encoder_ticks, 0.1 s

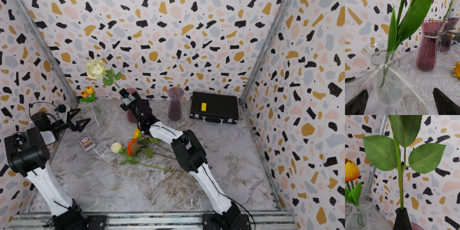R joints 43 144 117 43 1 -18, 529 172 297, 72 64 27, 56 -77 31, 1. L joints 29 124 72 32 72 19, 501 406 143, 73 -68 -9, -68 -73 0, 97. Camera -132 -60 888, 65 -2 -76, -1 -100 2
2541,3687,3378,2533,2058,1841,1,2382,3460,2863,2417,2867,2269,97

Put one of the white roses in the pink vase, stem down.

2534,3705,3371,2572,2052,1848,0,2382,3460,2863,2417,2867,2269,98
